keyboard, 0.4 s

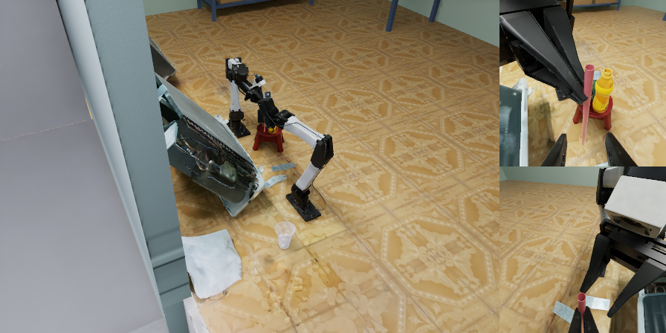R 76 1049 1756, 69 36 -62, -67 2 -74, 4. L 86 1079 1716, -7 36 93, 100 0 8, 38. Camera 1460, 0 64 77, 100 0 0

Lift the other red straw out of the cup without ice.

R> s1 x4 L> x1
